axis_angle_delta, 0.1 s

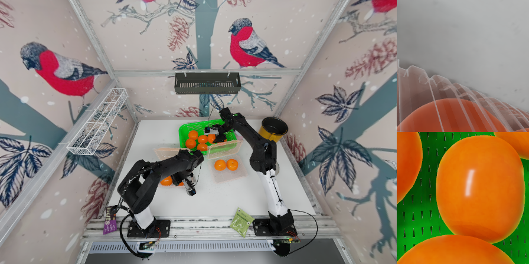R 496 -40 86, 11 50 -86, 97 13 21, 71. L 224 175 42, 0 36 -93, -58 76 30, 66. Camera -50 58 804, 64 0 -77, -1 -100 -1

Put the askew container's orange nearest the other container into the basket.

right position: -1.9 0.7 -2.8; rotation: 0.46 0.67 0.58 7.4; gripper: 6.5
left position: 0.2 -0.2 0.2; rotation: -0.61 -0.60 0.52 0.8; gripper: 5.4
